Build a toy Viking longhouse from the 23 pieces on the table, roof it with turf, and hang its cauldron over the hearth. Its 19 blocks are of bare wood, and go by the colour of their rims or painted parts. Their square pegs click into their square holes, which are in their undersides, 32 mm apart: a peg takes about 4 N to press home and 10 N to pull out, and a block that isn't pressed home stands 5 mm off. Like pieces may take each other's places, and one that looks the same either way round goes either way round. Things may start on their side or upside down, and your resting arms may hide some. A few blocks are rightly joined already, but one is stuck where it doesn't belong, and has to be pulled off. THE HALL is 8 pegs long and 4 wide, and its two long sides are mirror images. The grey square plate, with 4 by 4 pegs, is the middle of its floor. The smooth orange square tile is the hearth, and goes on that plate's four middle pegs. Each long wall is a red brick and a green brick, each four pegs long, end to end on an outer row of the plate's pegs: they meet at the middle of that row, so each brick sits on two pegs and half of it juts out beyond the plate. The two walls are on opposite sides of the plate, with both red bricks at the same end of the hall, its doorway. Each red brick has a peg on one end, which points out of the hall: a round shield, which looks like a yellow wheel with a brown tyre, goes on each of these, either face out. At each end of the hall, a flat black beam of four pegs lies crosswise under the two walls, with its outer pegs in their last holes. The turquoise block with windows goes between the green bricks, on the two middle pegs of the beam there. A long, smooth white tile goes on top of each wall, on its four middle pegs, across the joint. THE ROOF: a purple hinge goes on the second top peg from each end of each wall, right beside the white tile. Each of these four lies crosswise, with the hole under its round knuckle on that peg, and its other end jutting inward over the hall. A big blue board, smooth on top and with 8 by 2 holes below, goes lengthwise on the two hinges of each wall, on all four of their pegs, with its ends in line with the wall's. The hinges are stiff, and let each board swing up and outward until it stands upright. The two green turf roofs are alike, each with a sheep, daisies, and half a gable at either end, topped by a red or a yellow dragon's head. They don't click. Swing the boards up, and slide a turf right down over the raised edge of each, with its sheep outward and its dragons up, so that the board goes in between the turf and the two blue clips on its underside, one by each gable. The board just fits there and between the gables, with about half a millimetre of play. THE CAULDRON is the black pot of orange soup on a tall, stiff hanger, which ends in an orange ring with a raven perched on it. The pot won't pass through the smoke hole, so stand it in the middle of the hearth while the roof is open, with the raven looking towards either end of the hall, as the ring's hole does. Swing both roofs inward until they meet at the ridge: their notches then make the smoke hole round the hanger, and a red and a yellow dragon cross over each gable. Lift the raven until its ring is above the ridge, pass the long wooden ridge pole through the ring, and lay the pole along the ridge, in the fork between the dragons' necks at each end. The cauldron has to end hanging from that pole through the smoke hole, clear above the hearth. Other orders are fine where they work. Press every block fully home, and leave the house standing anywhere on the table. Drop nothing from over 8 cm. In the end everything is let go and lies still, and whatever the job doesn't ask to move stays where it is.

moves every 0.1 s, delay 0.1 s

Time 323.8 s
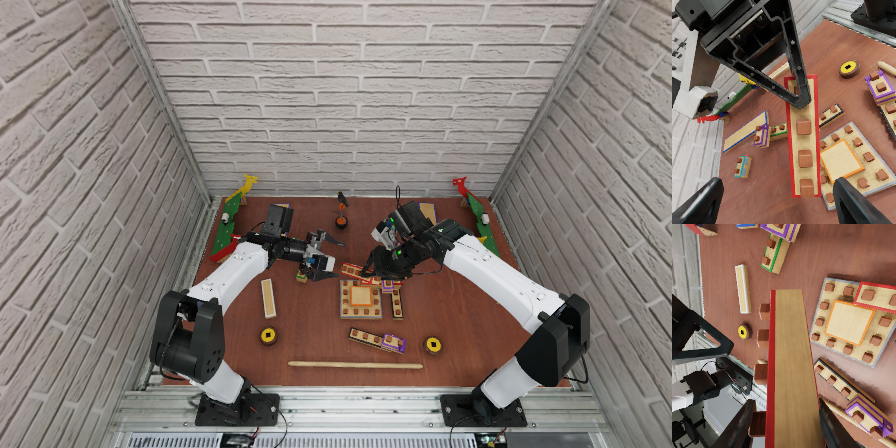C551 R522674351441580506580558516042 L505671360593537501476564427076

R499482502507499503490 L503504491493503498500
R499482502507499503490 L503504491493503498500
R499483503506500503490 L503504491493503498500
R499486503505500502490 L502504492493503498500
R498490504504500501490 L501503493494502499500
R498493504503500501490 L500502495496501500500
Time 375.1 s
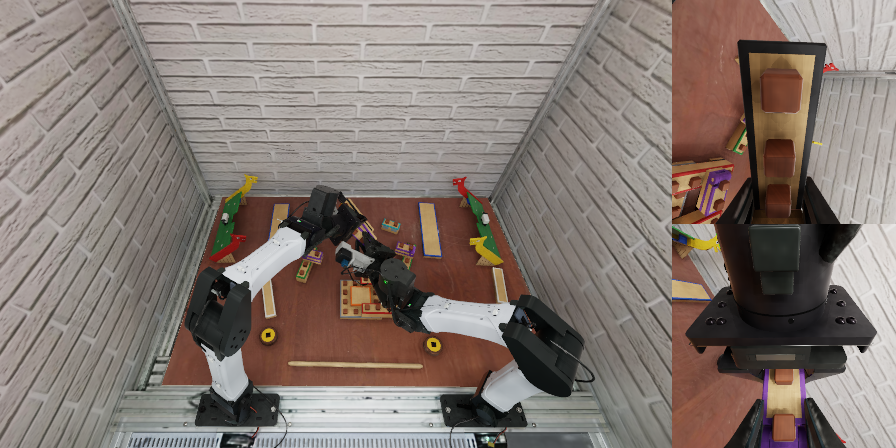C551 R518665376469505595552417521030 L521670391568554549552417520031

R495496497
R495496497
R495496497
R496496497
R496496498500499501490
R497497498
R498498499498503500490
R499499501497505499490
R500499502496508499490 L500499502
R501499503495510498490 L499499504502498501490
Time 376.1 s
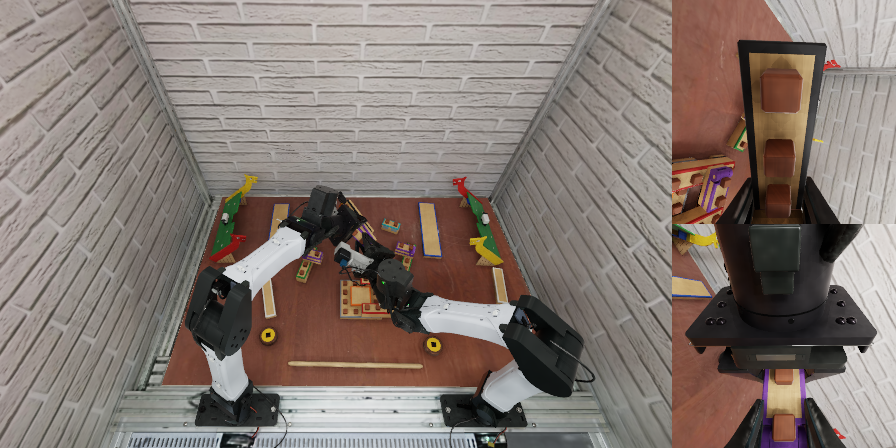C551 R518665375472507596552417521030 L521671390569555548552417521031

R502500504494511498490 L499498504502497501490
R502500504493512498490 L499499504502497501490
R502500504493513499490 L499498504502497501490
R503500504493513499490 L499498504502497501490
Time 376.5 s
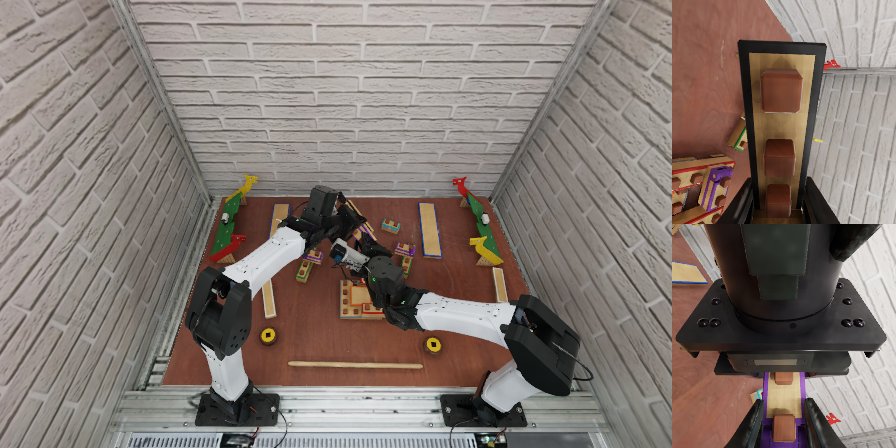C551 R518666376481513597551417521030 L521671390569555547552417521031

R503500504494513499490 L500498504502498501490
R504500503496510500490 L501498503502498501490
R504499502498507501490 L501498503502498501490
R504499502499505501490 L501498503502498501490
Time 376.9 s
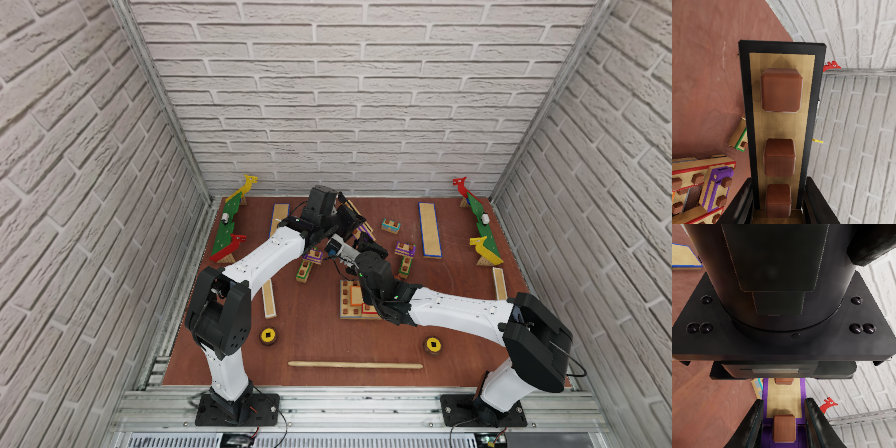C551 R517666376490519598551417521031 L520671391569555547552417522031

R504498502500504501490 L501497504503498501490
R504497503500504501490 L501496504503498501490
R504497503500504501490 L501496504503498501490
R504497503500504501490 L501495504503498501490
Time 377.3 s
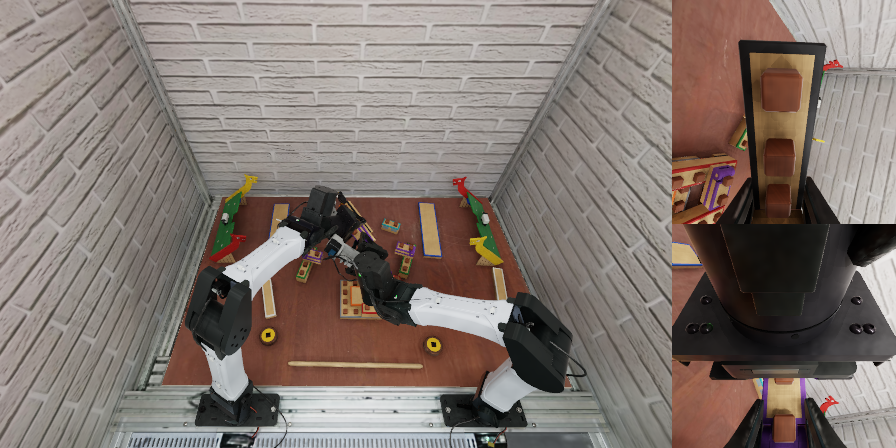C551 R517666376490519598551417522031 L520672390569556547552417522031

R504497503500504501490 L501495504504498500490
R504497503500504501490 L501495504504498500490
R504497503501504501490 L501495504504498500520
R504496503501504501490 L501495504504498500520
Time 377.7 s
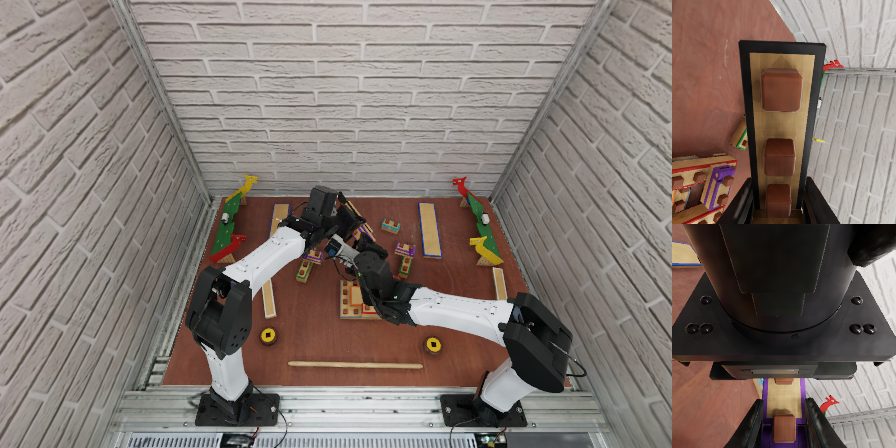C551 R517666376490520598552417522031 L520672390569556547552418522031

R504497503501504501490 L501495504502500500518
R510499507500506500490 L500496500499504499500
R512499508500506500490 L500498499496509497500
R512499508500506500490 L500499497493514496500
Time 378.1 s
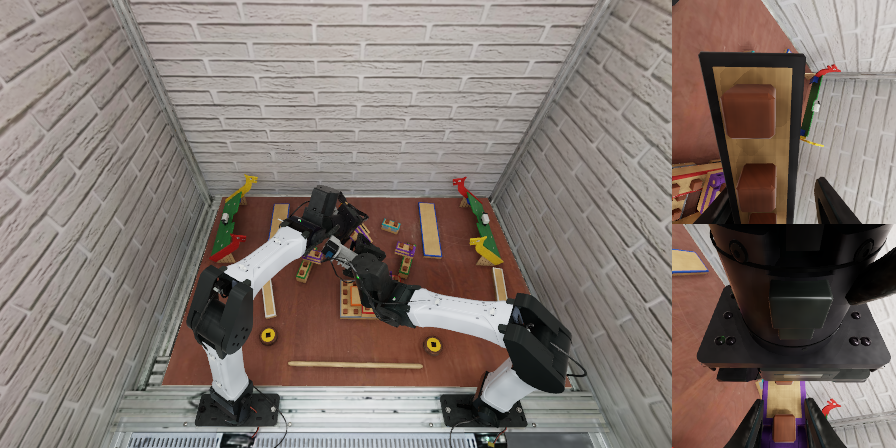C551 R515666375489519598552417522031 L521671392568555549552417521049

R511500508500505500490 L500500496491519495500
R510500508500505500490 L498501494489522495500
R510500507500505500490 L498502491488524494500
R511501507500505500490 L499501485486526494500
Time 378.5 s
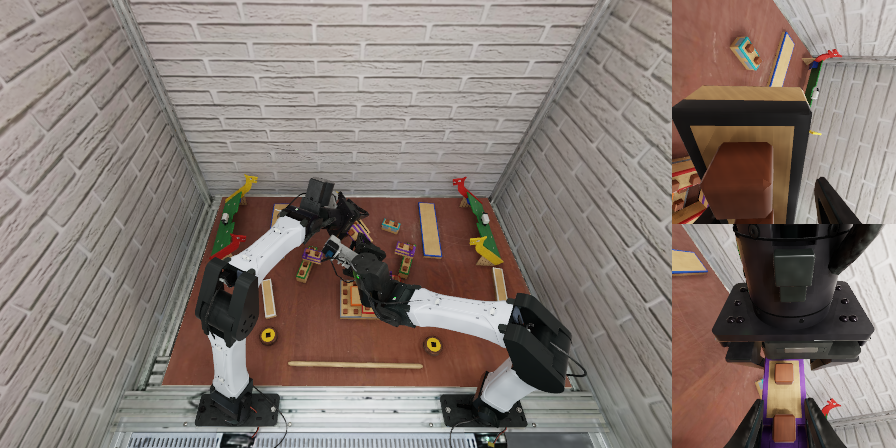C551 R515665375488519597552418523031 L521672395575555536551416520050

R513501508500506499490 L500499480486526493500
R515501509500507499490 L500498477485526492500
R516502510500508499490 L499497476487522493500
R516502509500508499490 L498496476488518493500
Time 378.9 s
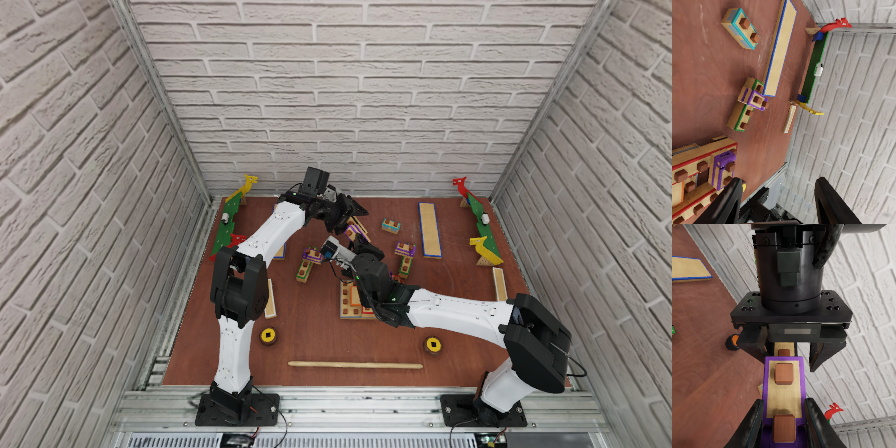C551 R514665374486519597552418523031 L521673396583554517551416518050

R516502510500508499490 L497496476490513495500
R516502509500508499490 L498494479492510495500
R516502510500508499490 L498494482494507496500
R516502510500508499490 L497494485495505496500
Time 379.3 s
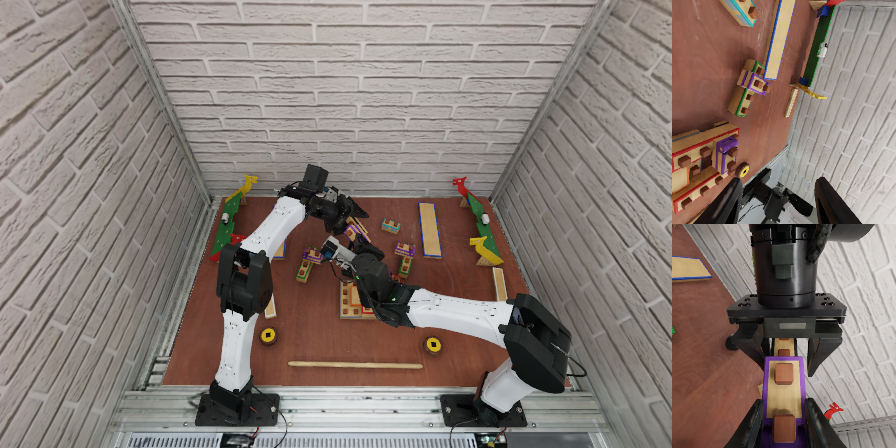C551 R514665374486519597552418523031 L521674394585553506551416518050

R516502510500508499490 L497494487495505496500
R516502510500508499490 L497494487495505496500
R516502510500508499490 L497494487495504496500
R516502509500507498490 L497494488495504496500
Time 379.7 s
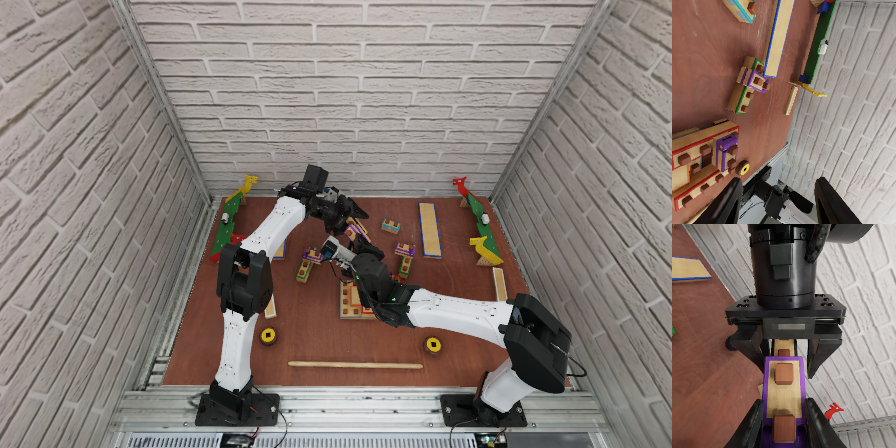C551 R514665374486519597553418523031 L521674393585553505551416517050

R513502507500506498490 L497494488495504496500
R511503505499505498490 L497494488495504496500
R509503504499504498490 L497494488495504497500
R508503503499503498490 L497494488495504497500
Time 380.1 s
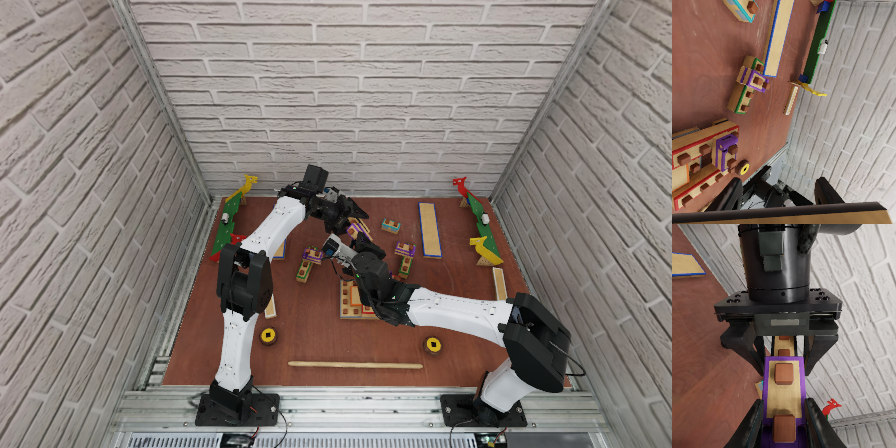C551 R515665375489518598554418521031 L521673393585553505551416517050

R508504503499503498490 L497494490496503497500
R508504503499503498490 L498493492497503497500
R508504503499503498490 L498493492497503497500
R508504503499503498490 L498493493497503497500
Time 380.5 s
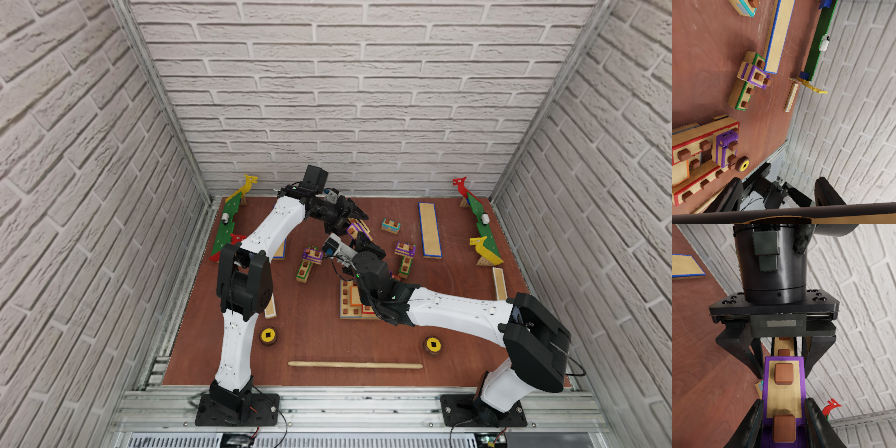C551 R515665375489518598554419521031 L521674392585553503551416518050

R508504503499503498490 L498493493497503497500
R507504502499503498490 L498493493498502497500
R505504501499502498490 L498494493497502497500
R502503500 L498495493497502497500
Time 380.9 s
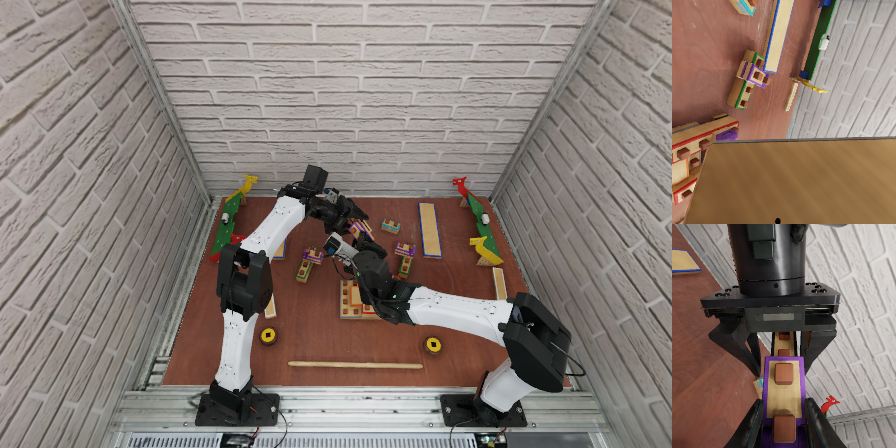C551 R517665376491519598554418521031 L521673392585553503551416518050

R501502500 L498495493497502497500
R501502500 L498495493497502497500
R501502500 L498495493497502497500
L498495493497502497500
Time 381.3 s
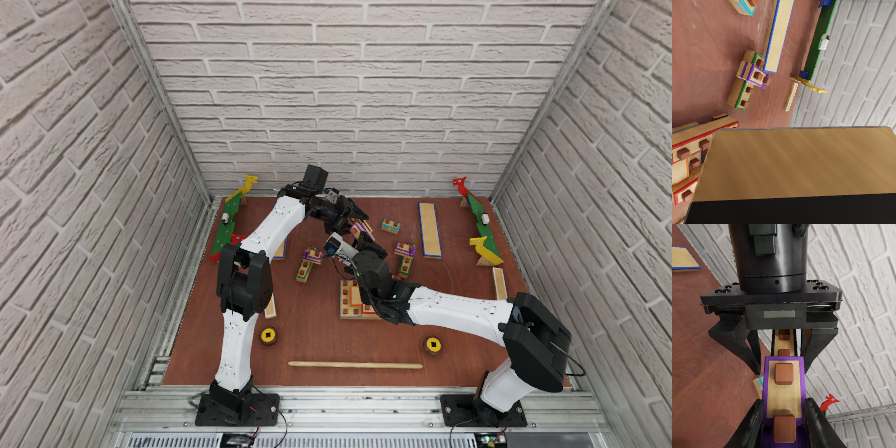C551 R517665376491519598553418521031 L521673392585552503551416518050

L498495494498502498500
L498497494498502498500
L499497495
L499498496
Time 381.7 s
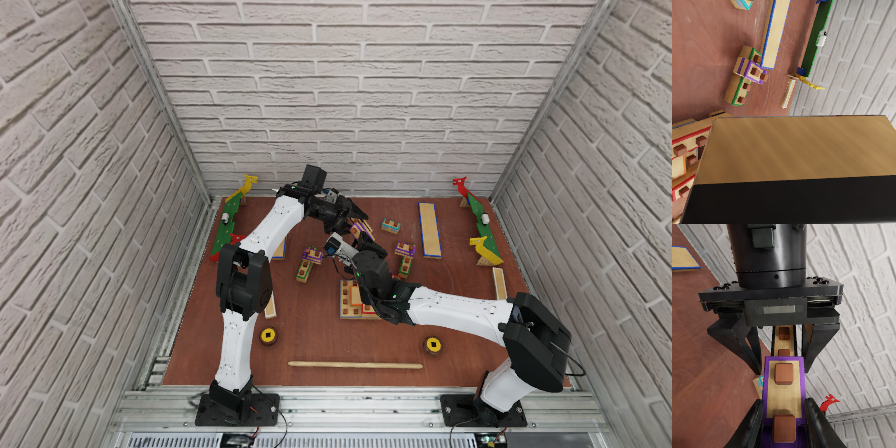C551 R517665376491519598553418521031 L521672391586550501549415519050

L499499496
L499499497
L499499497
L499499497500499501500
L499499497501498502500
L498498498502495504500
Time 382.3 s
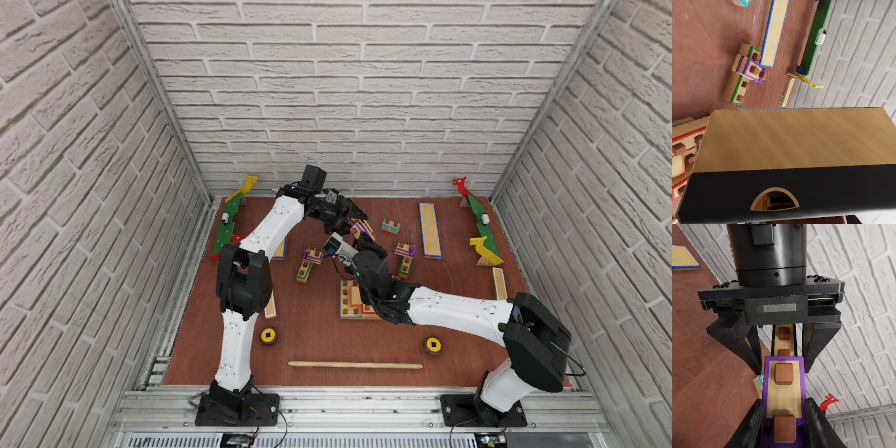C551 R517665376492519598553418521031 L521673391587550500549415520050

L498492500505493505500
L497488502508490507500
R501497500 L497485503509488508500
R501497500 L498485503509489507500
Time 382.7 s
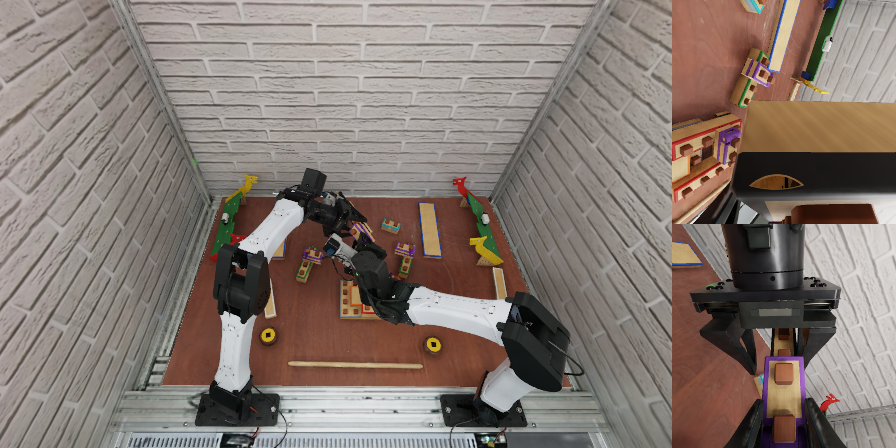C551 R517666376492520598552418521031 L520675391584553505551417522050

R501497500 L499485503508491505500
R500497500 L499486503506494503500
R500497499 L499487503505496502500
R500497499 L500487501505497501500
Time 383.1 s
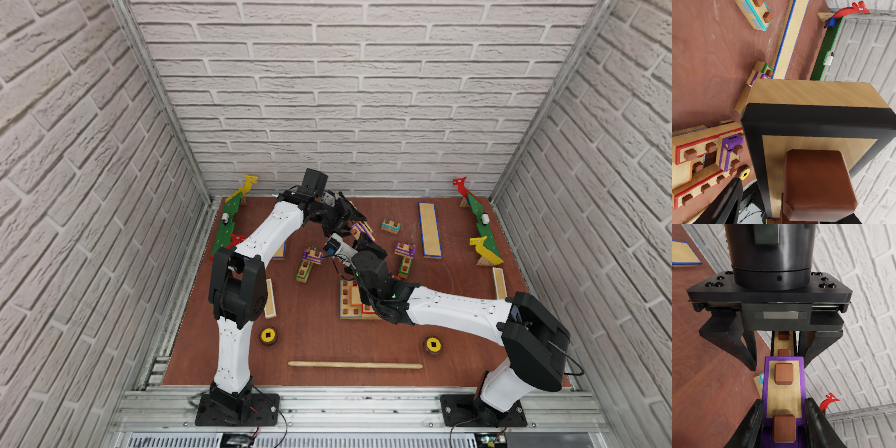C551 R517666376492520598552417521031 L520674392581557512554419523050

R500497499 L500487500505498501500
R500497499 L500487500504498501500
R500497499 L500487499504498501500
R500497499 L500486499504498501500
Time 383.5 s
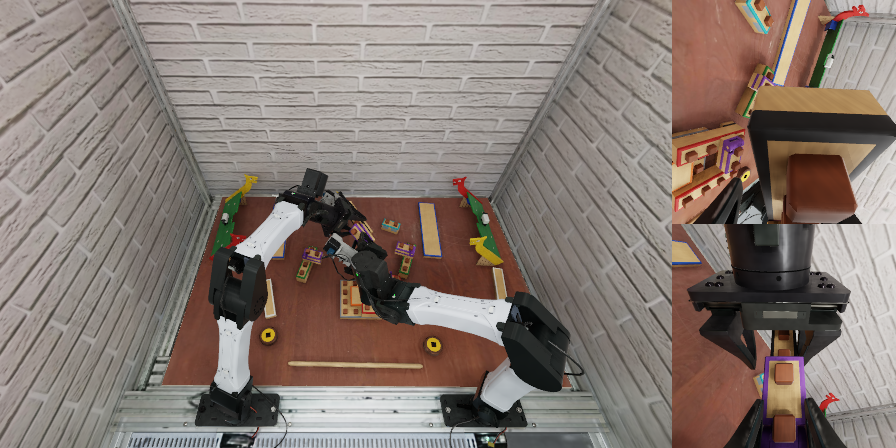C551 R517666376492520598552417521031 L520675392581557513554419523050

R500497499 L500486499504498501500
R500497499 L500486499504498501500
R500497500 L500486499504498501500
R500498499 L500486499504498501500
R500498499 L500487499504499500500
R500498499 L501489498503500500500
L501494499
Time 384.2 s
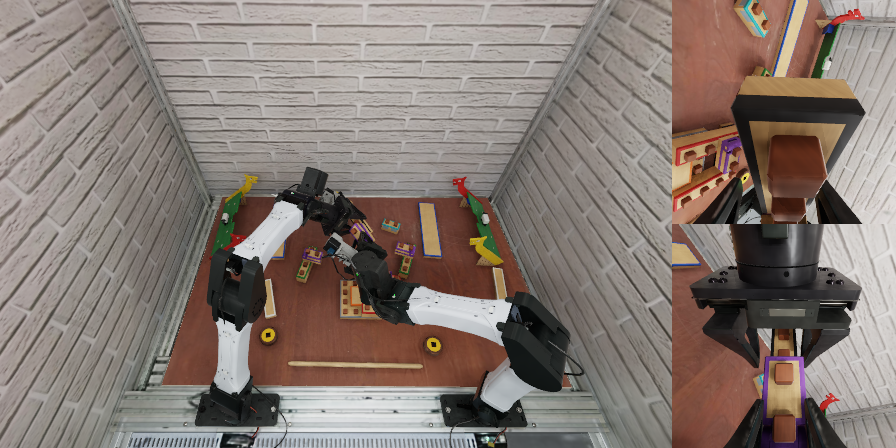C551 R517666376492519598553418521031 L519672392580558516554419522050

hold
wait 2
L502499500
L502499500
L503500500
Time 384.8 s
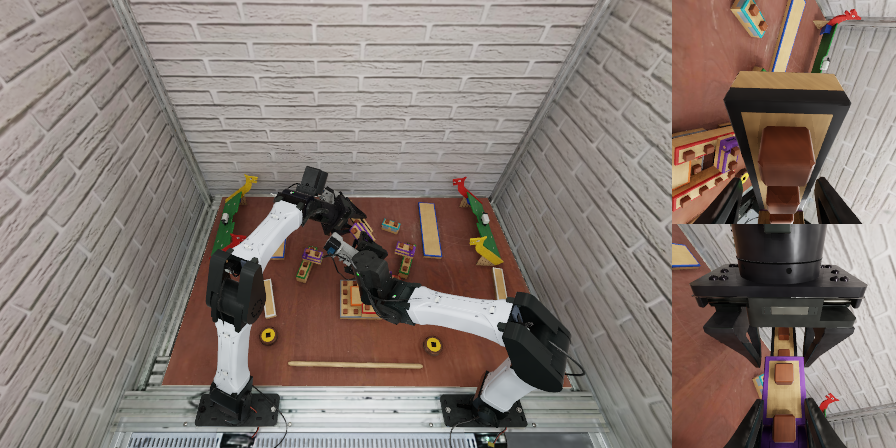C551 R517665376492519598553418520031 L519671392580558516554419521050

L504501500
L504501500
L503501501
L502501501
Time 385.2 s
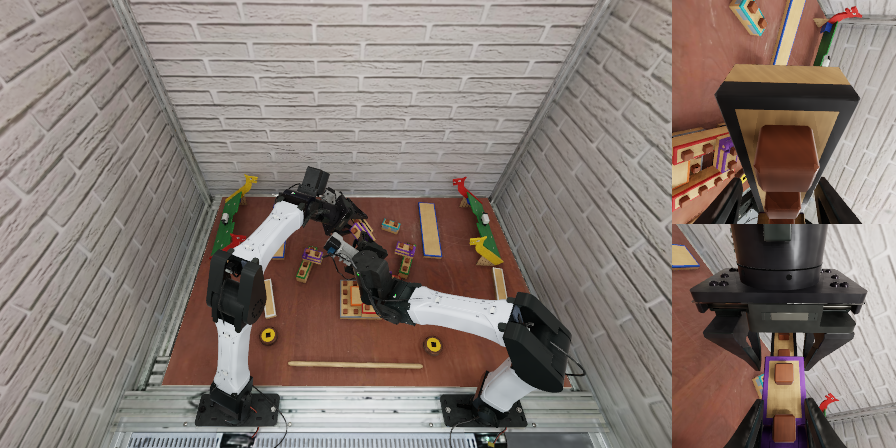C551 R517665376492519598553418520031 L520672391580558516555419521050

L501501502
L501501502
L501501502
L501501502500499499460
L501501502500499499460
L501502502500500500468
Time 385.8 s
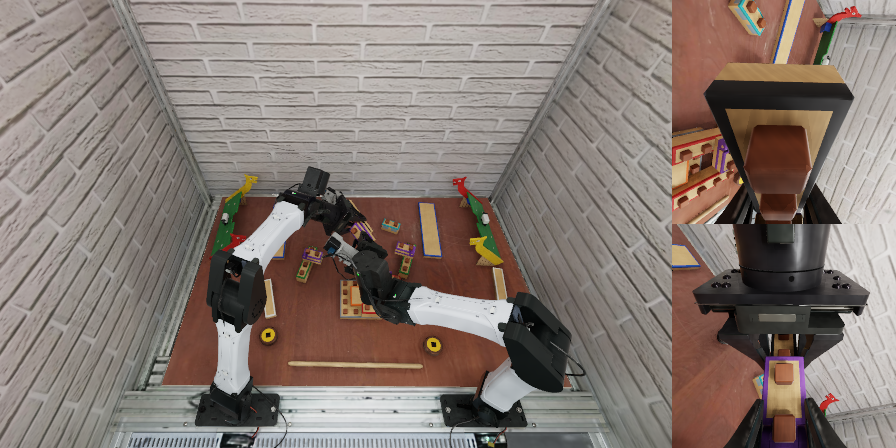C551 R517665376492519598553418521031 L520671391580558516554419521032

L501502501500500500470
L500502501500500500470
L500502501500499500470
L501502501
L501502501
R500501501499501499490 L500502501
R500502501498503499490 L500502501
R501502502496506498490 L500502502
R501502502494510497490 L500502501
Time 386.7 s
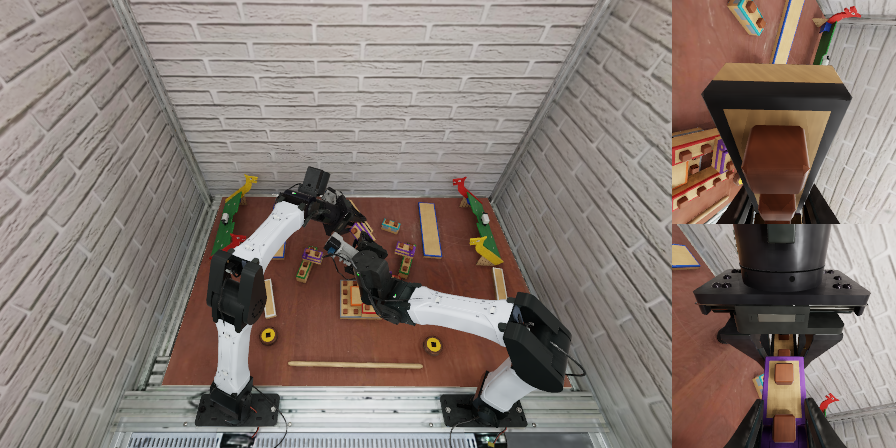C551 R517665376492520598553418521031 L521671391580558516554419521031

R503503503492513496490 L500502501
R503504504492515496490 L499502502
R504505503493513496490 L498503502
R504506503495511497490 L498503501
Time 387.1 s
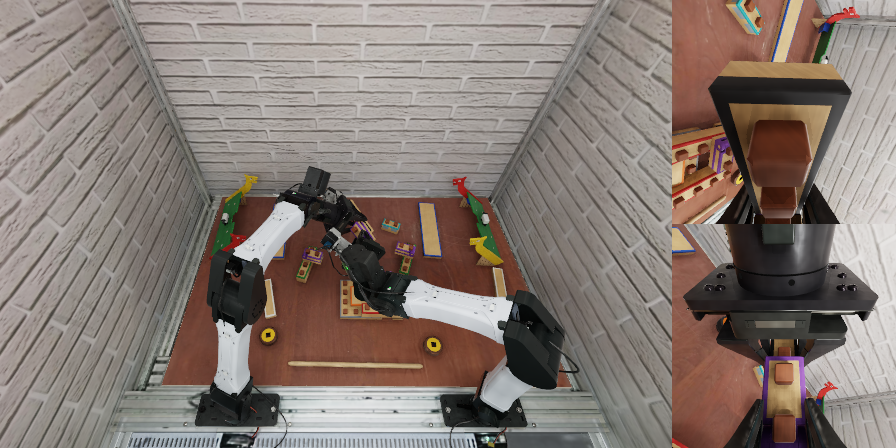C551 R517665377501526597553418522031 L521671391581557516553418522031

R504506502497508498490 L499504501
R504505502498506498490 L499503501
R503505502499505498490 L498503501
R503505502499505498490 L498503502
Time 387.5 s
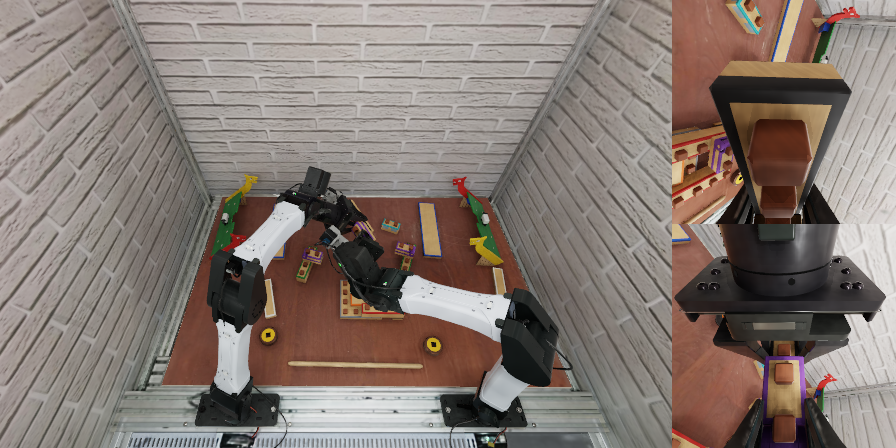C551 R518665377505529596553418522031 L521671391581557516553418522031

R502505502499505498516 L498503502
R502505503499505498516 L498503502
R502505503500504498514 L497503502
R499505503499503498500 L498503502
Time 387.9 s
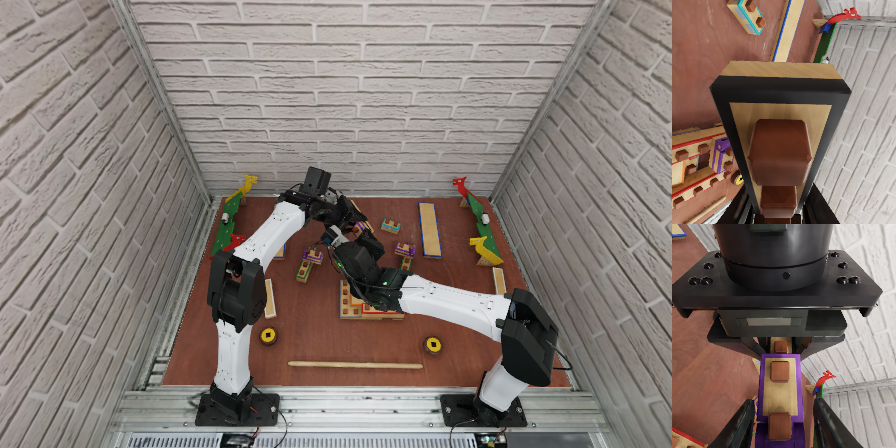C551 R519665376507529595554418521045 L521671391580557516554419522031

R498506503 L498502501
R498507503 L498502501
R498507504 L498502501
R498508504 L499502501
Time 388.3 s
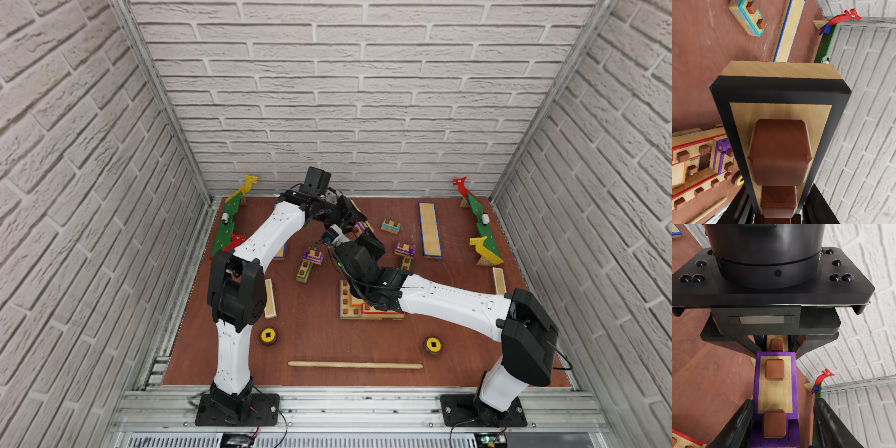C551 R519664376508528595554418520045 L521671391580558516554419522031

R498510506 L499502500
R499511507 L499502500
R499512509499500499500 L499502500
R500513510
R500514510
R500515509 L499503499
R499514507498499498500 L499503499
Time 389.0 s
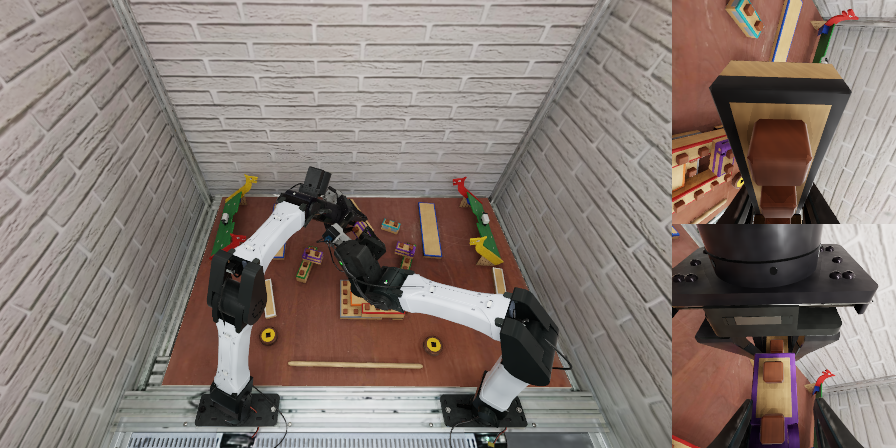C551 R520665378508528596555419519045 L521671392580557517554418520031

R499513506498499497500 L499503498
R499513506498500497500 L499503498
R498513505498500497500 L499503498
R498513505498500498500 L499503498
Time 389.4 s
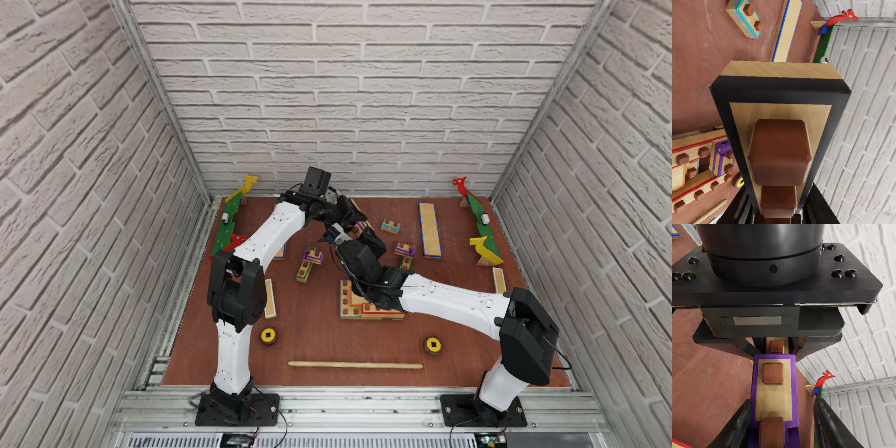C551 R520665378508528596555419519045 L521671392580557517554418520031

R498513505498500498500 L499503498
R499513505498500498500 L499503498
R498513505498500498500 L499503498
R498513505498500498500 L499503498
R499512505 L499502498
R499512505 L499501498
R499511505
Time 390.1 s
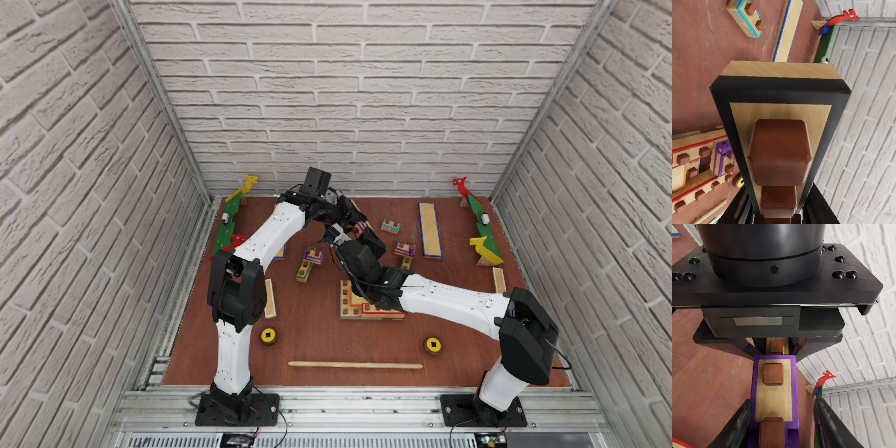C551 R520665378507528596555419520045 L521672392580557517554418520031

R499511505
R499511505
R499511505
R499511505
R499511505
R499510504
R498507502
R497504500 L501498501
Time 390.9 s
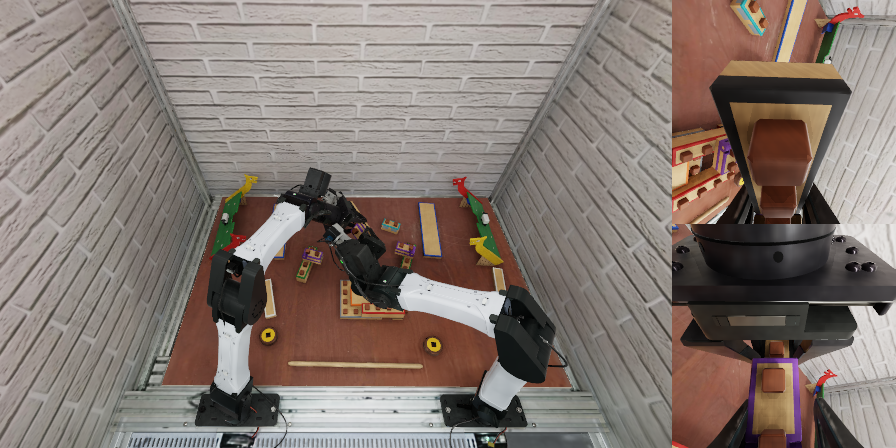C551 R520667380509529595554418520045 L521672391580558516555419521031

R497502499 L501497501
R497502499 L501497501
R497502499 L501497501
R497502499 L501497501
R497502499 L501497501
R497501499 L502497501
R498500499 L501497501
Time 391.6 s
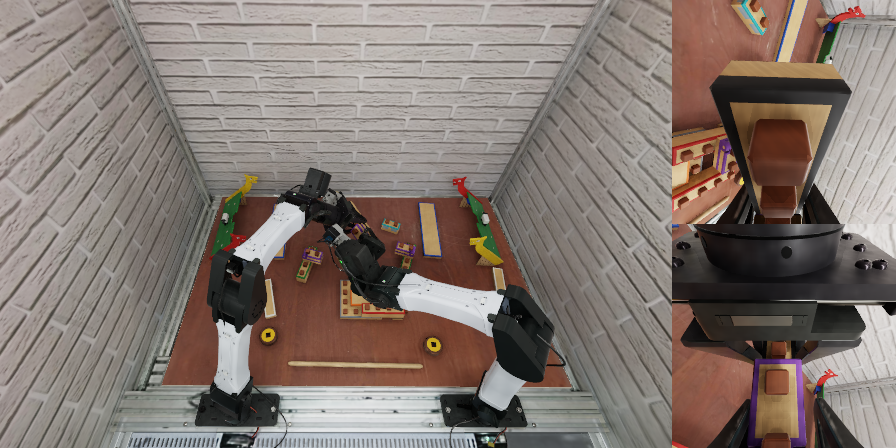C551 R520668380509529595554418520045 L521673391580558516555419521031

L501497501
L501497501
R499500499 L501497501
R498500499 L501497501
R498501498 L501498501
R498501498 L501497501
R499501499500500500460 L501498501
R499500499500500500460 L501498501
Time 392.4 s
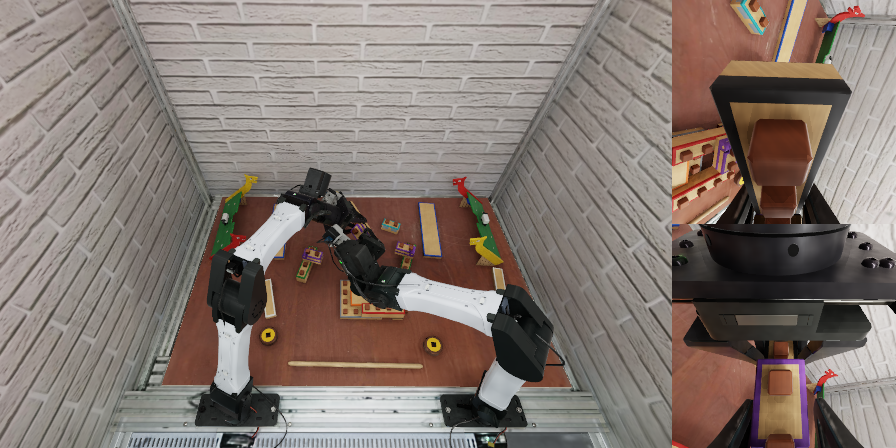C551 R520668380509529595553418520038 L521672391580558516555419521031

R500499499500500500470
R500499499500500500470
R500499499500500500470
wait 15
R498498499 L500500502
R496496498501499502490 L501502502
R491492497502497504490 L501505503501500501490
R486488496503495507490 L502508504
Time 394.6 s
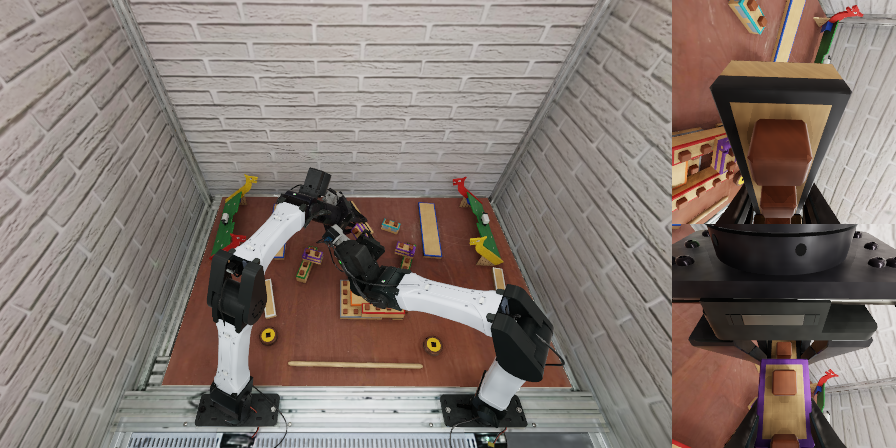C551 R520669380509529595553418520031 L521672391580558516554419521031

R480482495504493509490 L502512505501499502490
R475477493505491512490 L503515507501499503490
R470471492506489515490 L502519508500498504490
R465465490508487517490 L503523509500498505490
R460460488509485520490 L503526510500497506490
R455453486510483522490 L504529510500497506490
R451447483511481525490 L505533511500497507490
R446441481512479528490 L506536512500497508490
R442436479514477530490 L506540513500496508490
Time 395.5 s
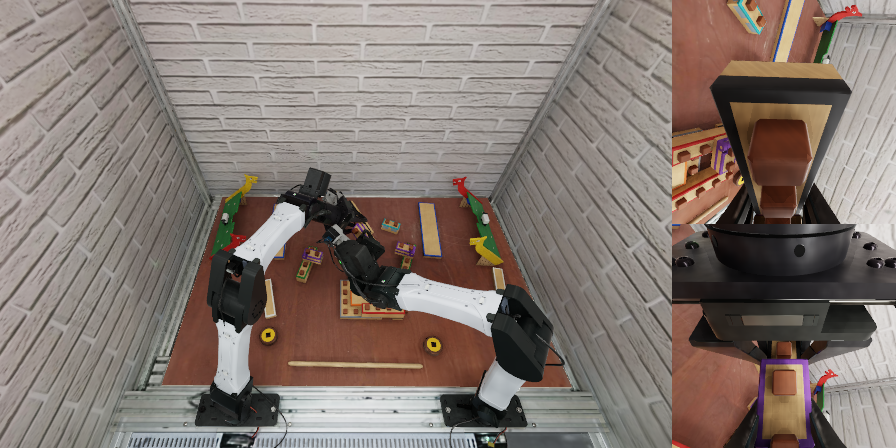C551 R520668380509529595553418520031 L521672391580557516554418521031

R439431477514475532490 L507543513500496509490
R453438482512480526490 L506541509498497508490
R458440484512481525490 L506544505495498508490
R476453494509488519490 L506540499493500507490
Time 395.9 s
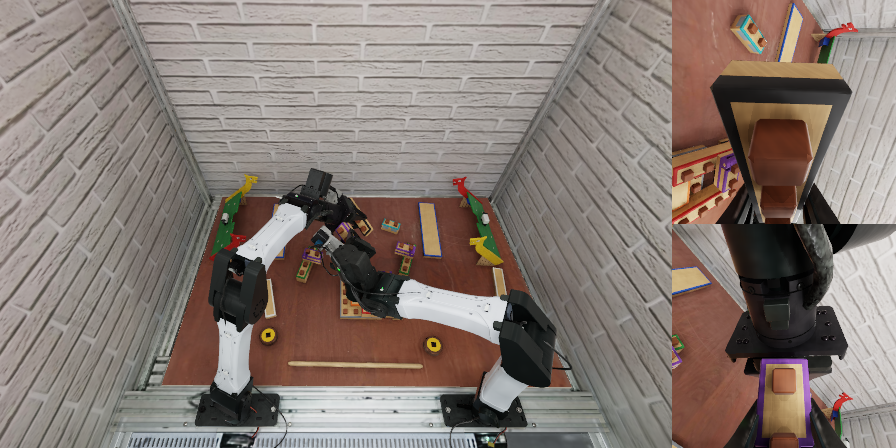C551 R507659374488523597563426525031 L522674395578559522556419518031

R491468501506495512490 L503535499493500506490
R497476502505497508490 L500532500494499505490
R498477502505498507490 L499531500494499505490
R499478502504498507490 L499531500494499505490
